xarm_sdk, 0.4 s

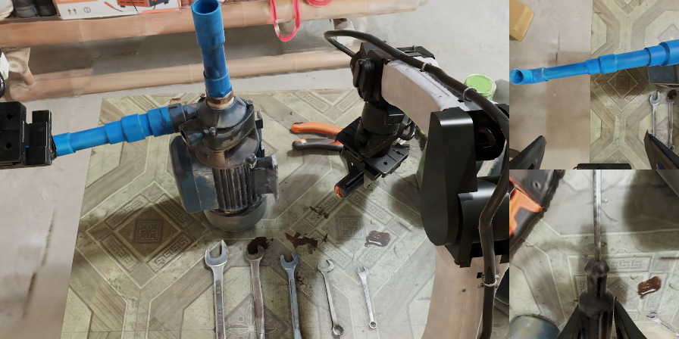R 379 -206 73, 4 2 -100, -76 -64 -4, 29. L 274 274 296, 43 -2 -90, 1 -100 3, 92. Camera -135 6 774, 61 -4 -79, -6 -100 0
right.set_servo_cartesian([378.6, -206.4, 73.4, -177.7, -0.4, -49.9])
right.set_gripper_position(265)
left.set_servo_cartesian([273.5, 274.0, 296.0, 178.3, -25.7, 1.6])
left.set_gripper_position(850)

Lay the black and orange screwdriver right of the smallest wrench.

right.set_servo_cartesian([306.5, -216.2, 72.0, -177.5, -0.9, -33.5])
right.set_gripper_position(0)
left.set_servo_cartesian([273.6, 274.0, 296.3, 178.3, -25.7, 1.5])
